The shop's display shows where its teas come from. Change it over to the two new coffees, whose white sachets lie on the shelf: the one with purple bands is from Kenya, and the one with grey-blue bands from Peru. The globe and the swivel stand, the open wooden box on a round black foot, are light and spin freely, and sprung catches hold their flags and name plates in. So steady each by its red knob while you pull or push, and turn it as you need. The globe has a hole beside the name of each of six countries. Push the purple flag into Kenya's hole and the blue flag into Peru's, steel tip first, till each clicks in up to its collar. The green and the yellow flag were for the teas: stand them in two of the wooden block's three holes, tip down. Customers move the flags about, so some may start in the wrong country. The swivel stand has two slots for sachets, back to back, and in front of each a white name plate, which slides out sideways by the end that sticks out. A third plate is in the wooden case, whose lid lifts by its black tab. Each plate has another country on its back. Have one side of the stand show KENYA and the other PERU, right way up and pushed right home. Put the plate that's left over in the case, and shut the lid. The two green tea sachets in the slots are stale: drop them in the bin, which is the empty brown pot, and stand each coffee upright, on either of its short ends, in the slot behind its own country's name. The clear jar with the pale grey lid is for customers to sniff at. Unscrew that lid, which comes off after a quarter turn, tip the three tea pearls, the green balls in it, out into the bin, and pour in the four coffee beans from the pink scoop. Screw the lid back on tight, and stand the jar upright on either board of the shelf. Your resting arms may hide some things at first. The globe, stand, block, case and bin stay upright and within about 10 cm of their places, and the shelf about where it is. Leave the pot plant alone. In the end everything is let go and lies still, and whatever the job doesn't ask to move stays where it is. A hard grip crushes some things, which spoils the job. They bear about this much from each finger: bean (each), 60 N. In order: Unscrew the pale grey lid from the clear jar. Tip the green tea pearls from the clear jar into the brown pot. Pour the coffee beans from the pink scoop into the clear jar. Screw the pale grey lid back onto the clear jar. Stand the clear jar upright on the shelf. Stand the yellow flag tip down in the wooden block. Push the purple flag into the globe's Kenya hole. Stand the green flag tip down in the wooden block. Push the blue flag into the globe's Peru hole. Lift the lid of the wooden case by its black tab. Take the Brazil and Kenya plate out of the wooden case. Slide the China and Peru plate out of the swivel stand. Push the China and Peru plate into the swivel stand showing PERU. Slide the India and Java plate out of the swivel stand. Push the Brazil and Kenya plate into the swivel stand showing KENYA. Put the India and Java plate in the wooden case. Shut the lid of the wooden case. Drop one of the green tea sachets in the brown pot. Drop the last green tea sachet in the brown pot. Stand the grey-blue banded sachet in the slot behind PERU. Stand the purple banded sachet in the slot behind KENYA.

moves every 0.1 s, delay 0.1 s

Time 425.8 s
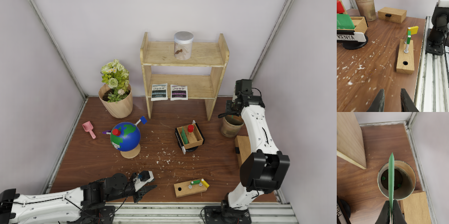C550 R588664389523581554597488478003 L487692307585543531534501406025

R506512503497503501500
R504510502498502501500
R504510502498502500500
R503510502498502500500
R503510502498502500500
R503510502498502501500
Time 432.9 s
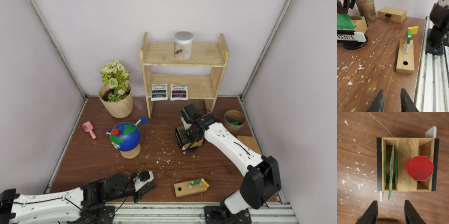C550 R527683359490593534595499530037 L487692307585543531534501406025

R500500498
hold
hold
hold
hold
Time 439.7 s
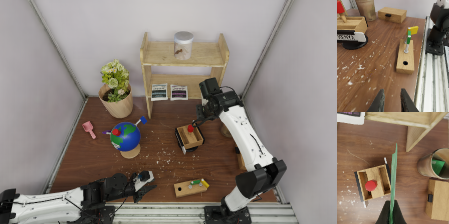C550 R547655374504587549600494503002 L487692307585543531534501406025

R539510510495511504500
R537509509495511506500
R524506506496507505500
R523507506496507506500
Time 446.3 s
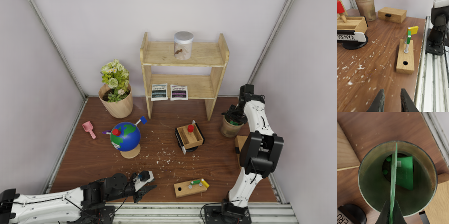C550 R592686389506594533586512451002 L487692307585543531534501406025

R501499502
R501499501
R501499501
hold
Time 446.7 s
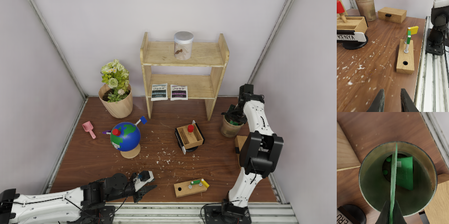C550 R592686389506594533586512451002 L487692307585543531534501406025

hold
hold
hold
R500501500500500500530
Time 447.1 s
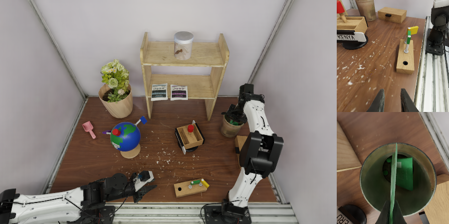C550 R592686390507594534586512451002 L487692307585543531534501406025

R500501500500500500530
R500501500500500500519
hold
hold
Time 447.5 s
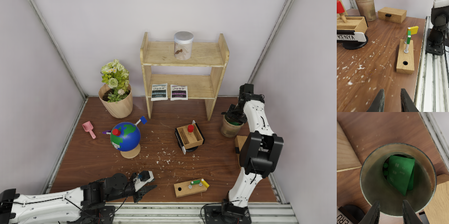C550 R592686390507594534586512451031 L487692307585543531534501406025

hold
R500493500
R501485500500499499500
R495481501503497497500
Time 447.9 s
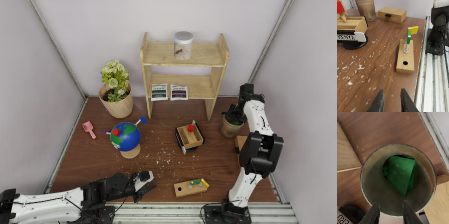C550 R592684390507594535586512451031 L487692307585543531534501406025

R489484501504494495500
R482489499505491493500
R480488500507490492500
R474488501510487489500
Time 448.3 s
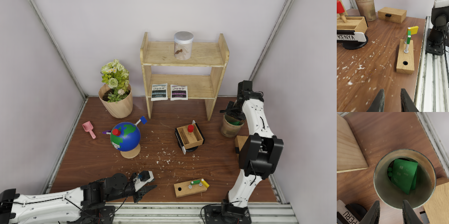C550 R588679391509591540589511456031 L487692307585543531534501406025

R467487502512484486500
R475491503509487489500
R473490505510487488500
R473491507511487487500
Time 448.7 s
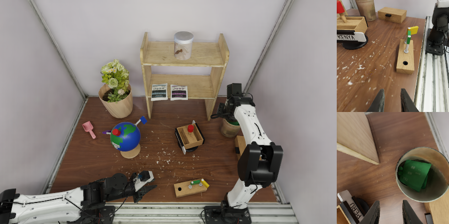C550 R577676391511586549595505470031 L487692307585543531534501406025

R479496503508490489500
R472493505510487488500
R470491508512486486500
R478493506510489488500
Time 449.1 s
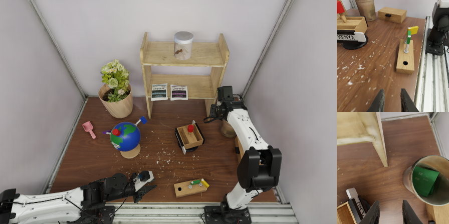C550 R568675392513581558598497482031 L487692307585543531534501406025

R471491508510488487513
R471490510512487486513
R478493507510490488507
R471492507510488487500
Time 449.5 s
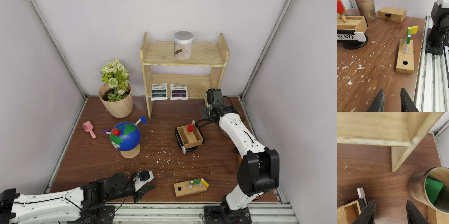C550 R557674393513574566599487496043 L487692307585543531534501406025

R470489509512487486500
R476491508510490488500
R472491507511488487500
R470489509512487485500
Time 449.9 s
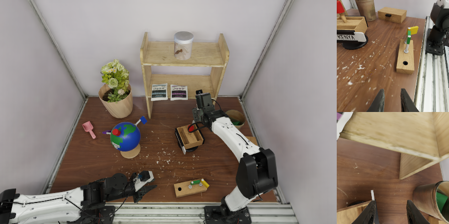C550 R547672395511567574597476508043 L487692307585543531534501406025

R464489509513484482500
R460489509514482481500
R464490510514482480500
R467493510514483480500
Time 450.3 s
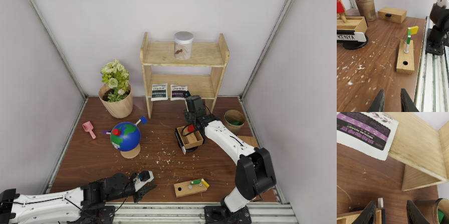C550 R535669396506557582589460520043 L487692307585543531534501406025

R469495510514484479500
R469497510514484479500
R470500510514484478500
R471500509514484477500
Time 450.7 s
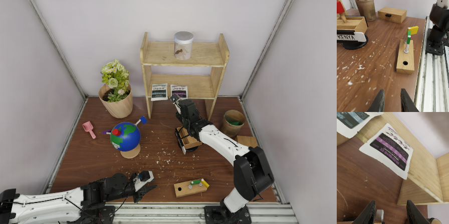C550 R524666397500545590576442529043 L487692307585543531534501406025

R472499509514485477500
R472498508515486477500
R473499507515486478500
R474500506516486477500
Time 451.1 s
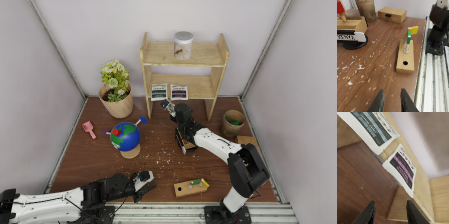C550 R515665399494534594557424531043 L487692307585543531534501406025

R476500506516487477500
R475499505517486478500
R474499504517486478500
R474499503518486478500
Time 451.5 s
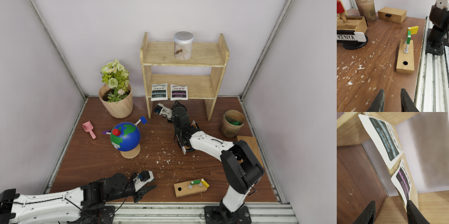C550 R509665400488522597535410525043 L487692307585543531534501406025

R473500503518486478500
R474501502518487480500
R479501501514490484500
R483502502512491487500
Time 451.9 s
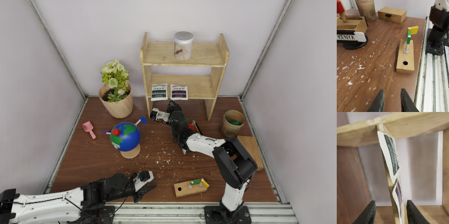C550 R503665401481511598514402514043 L487692307585543531534501406025

R486503502511492488500
R487507503510492489500
R489512504507494491500
R492514504504495493500
